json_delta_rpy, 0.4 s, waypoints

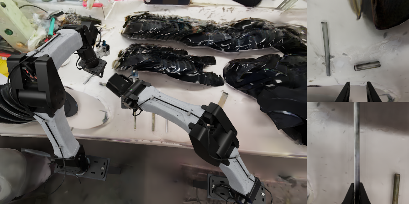R 290 136 57, 36 15 -92, 18 -98 -8, 9. L 390 325 74, 0 1 -100, -28 -96 -1, 27. Camera -1 3 733, 40 7 -91, 15 -99 -1

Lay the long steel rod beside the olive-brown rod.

{"right": {"position": {"x": 1.1, "y": -15.4, "z": -40.9}, "rotation": {"roll": -4.8, "pitch": -1.0, "yaw": -3.7}, "grip": 0.00}, "left": {"position": {"x": 23.0, "y": 41.2, "z": -3.6}, "rotation": {"roll": -0.5, "pitch": -0.2, "yaw": -5.9}, "grip": 0.30}}
